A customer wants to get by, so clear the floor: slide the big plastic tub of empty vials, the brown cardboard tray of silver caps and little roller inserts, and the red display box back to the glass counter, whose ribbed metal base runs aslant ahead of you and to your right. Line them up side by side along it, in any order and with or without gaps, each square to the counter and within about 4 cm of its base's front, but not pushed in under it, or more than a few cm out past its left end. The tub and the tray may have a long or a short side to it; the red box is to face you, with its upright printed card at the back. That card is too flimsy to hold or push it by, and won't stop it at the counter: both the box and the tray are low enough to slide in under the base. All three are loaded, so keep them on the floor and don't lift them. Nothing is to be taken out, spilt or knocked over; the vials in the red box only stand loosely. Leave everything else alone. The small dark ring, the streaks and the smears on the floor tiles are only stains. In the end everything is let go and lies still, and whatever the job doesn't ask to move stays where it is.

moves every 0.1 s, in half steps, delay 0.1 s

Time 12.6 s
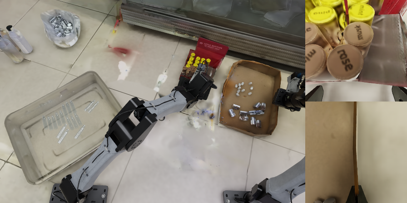C564 R638692346509589545594508467004 L550695369528563572593500464092

L501514522
L501514522500496502500
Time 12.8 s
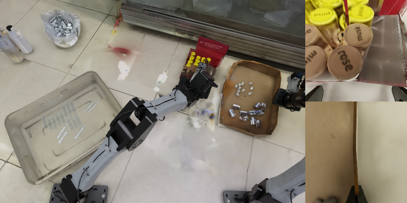C564 R638692346509589545594507467004 L551695371528563573593500464092

L499516518
L497518514
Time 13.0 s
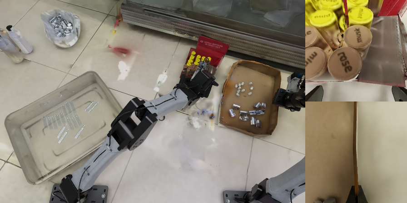C564 R638692346509589545594507467004 L551694372528563573594500465092

L495518508
L495520508
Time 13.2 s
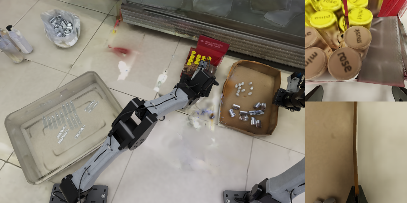C564 R638692346509589545594507467004 L552694372528563573594500465092

L495520508
L492520506
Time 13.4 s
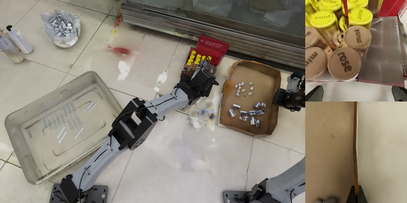C564 R638692346509589545594507467004 L552694372528563573594500465092

L492516504
L496508502
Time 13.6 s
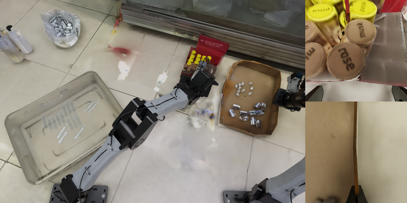C564 R638692346509589545594507467004 L551696373527563573594500465092

hold
hold
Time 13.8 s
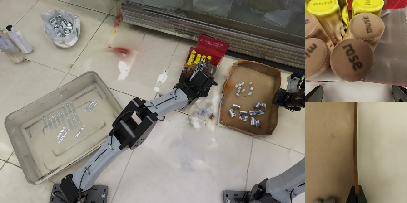C564 R638692346509589544594507467004 L551697373526564573594500466092

hold
R498500500500500500528 L497488490
R500500500500500500528 L495476480
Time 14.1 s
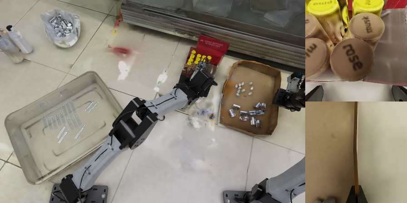C564 R639692346510589544594506467008 L551697373526564573594500466092

R496492502504500502518 L478460463500498498500
R488484507506500508500 L466440444498496498500
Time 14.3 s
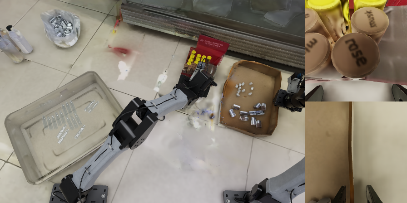C564 R640692345513590542594502466029 L550698373525563573594501467092

R486480505506498508500 L448428441496494496500
R486474507506498508500 L443420449497492490500
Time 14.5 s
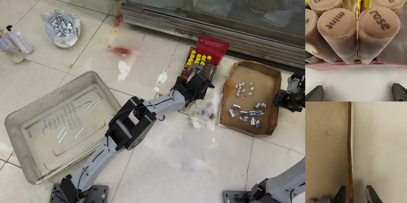C564 R640692345512590541594502466030 L545697369522565572595503468092

R489470511510498507500 L455424461499494488500
R491460513512500505500 L452430463499492488500
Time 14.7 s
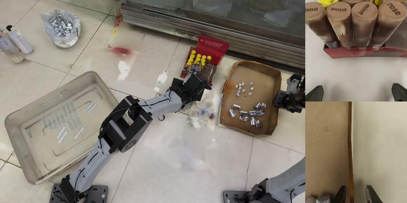C564 R639693343512591539594502467030 L540694366521566572595502470092

R491452513514500505500 L438438464499492488500
R491446513514498505500 L430444466497490490500
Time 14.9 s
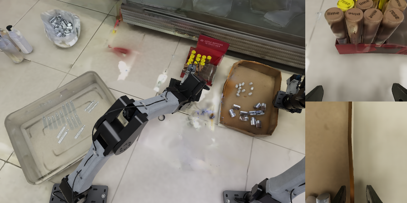C564 R639693343511592539594503467030 L537691363521566572596501471092

R491436513516498503500 L426438467497490490500
R491432513516498503500 L428436464497490488500
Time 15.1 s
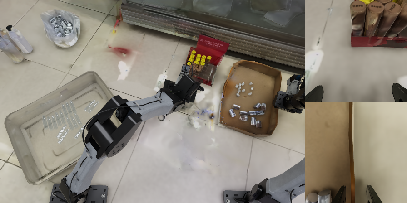C564 R638692342511592538594503467030 L530689361519567572597500474092

R491430513516500503500 L425438461497490488500
R493438516516500503500 L450448469499494488500
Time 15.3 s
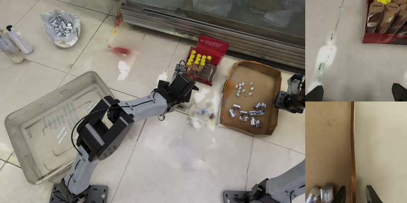C564 R638690341511592538594503467030 L524686359517568572597499477092

R495438518518500503500 L450452469499494488494
R493436514516500503500 L439458462497494490494
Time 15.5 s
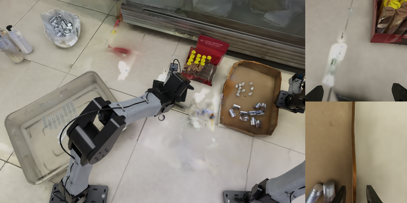C564 R638688341511592538594503467030 L519683358516567572598498480091

R493432512516498503500 L425456457495494490500
R495434516518500503500 L448456467497496488500
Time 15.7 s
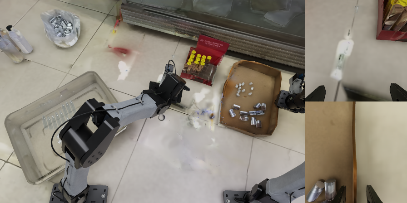C564 R637688340510592537594503467030 L515683356515568572598498482087

R495434516518498503500 L450456465497496488500
R491434513516498503500 L443464455493496490500
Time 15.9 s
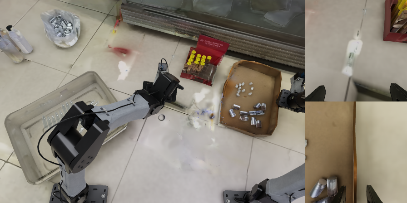C564 R637685340511592538594502467030 L509678355514567573599496485087

R489428513516498503500 L427466450491496491500
R491434517518498503500 L447468461495498490500
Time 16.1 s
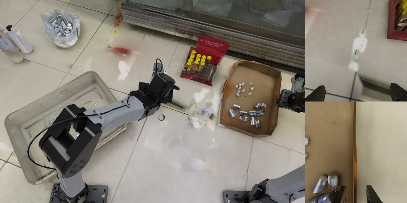C564 R637683339510592537594502467030 L504677352513568572599495487087

R491432517518498503505 L449468461495498490491
R489434513518498503505 L443476453493498490491
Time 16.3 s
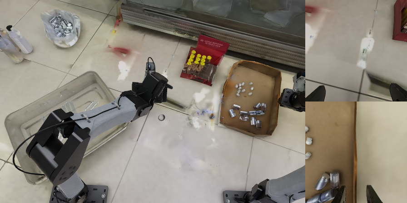C564 R637681339511592537595502467030 L499674351512568573599494489084

R487430511518498503500 L426474447491496491500
R489434515518498503500 L449474459495496490500
